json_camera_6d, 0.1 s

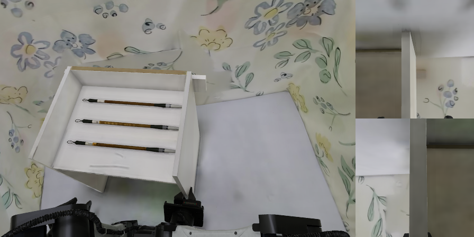R 31 209 719, 19 -47 86, -98 -7 17, 10. L -295 260 765, 22 -50 84, -97 -12 19, 46. Camera 853, -12 -45 -88
{"right": {"position": [0.031, 0.209, 0.719], "rotation": [0.025, 0.878, 0.478, -0.982, -0.067, 0.175], "gripper": 0.010}, "left": {"position": [-0.295, 0.260, 0.765], "rotation": [-0.009, 0.860, 0.511, -0.974, -0.123, 0.188], "gripper": 0.046}}

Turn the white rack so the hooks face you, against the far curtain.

{"right": {"position": [0.041, 0.209, 0.725], "rotation": [0.021, 0.868, 0.496, -0.979, -0.081, 0.185], "gripper": 0.000}, "left": {"position": [-0.291, 0.257, 0.762], "rotation": [0.013, 0.855, 0.518, -0.971, -0.113, 0.211], "gripper": 0.046}}
